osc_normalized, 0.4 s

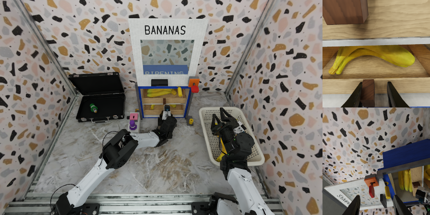R 343 -330 268, 99 12 9, 4 35 -94, 50. L 517 -101 49, 98 1 -20, 1 -100 -1, 36. Camera -60 -57 795, 64 -2 -77, -1 -100 1

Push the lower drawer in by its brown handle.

[0.000, 0.000, 0.000, 0.000, 0.000, 0.000, -0.05, -0.012, -0.001, -0.011, -0.010, 0.001, -0.013, 0.24]
